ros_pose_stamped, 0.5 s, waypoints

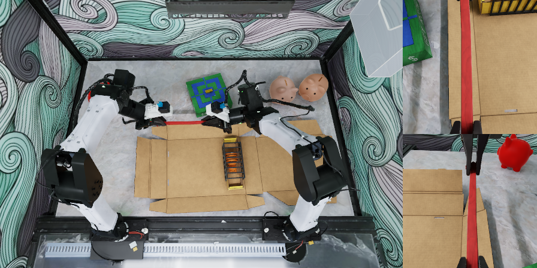R 368 -1 139, -4 94 -35, 100 4 1, 9. L 365 153 142, 1 -64 -77, -100 -1 -1, 9. Camera 39 10 893, 35 0 -94, 0 -100 0
right_pose: {position: {x: 0.3676, y: -0.0010, z: 0.1389}, orientation: {x: -0.565, y: -0.595, z: -0.399, w: 0.409}}
right_gripper: {position: 0.0088}
left_pose: {position: {x: 0.3649, y: 0.1531, z: 0.1425}, orientation: {x: 0.668, y: -0.663, z: 0.242, w: 0.236}}
left_gripper: {position: 0.0089}

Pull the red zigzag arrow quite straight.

right_pose: {position: {x: 0.3705, y: -0.0105, z: 0.1412}, orientation: {x: -0.574, y: -0.585, z: -0.398, w: 0.411}}
right_gripper: {position: 0.0000}
left_pose: {position: {x: 0.3660, y: 0.1486, z: 0.1461}, orientation: {x: 0.686, y: -0.650, z: 0.233, w: 0.229}}
left_gripper: {position: 0.0000}
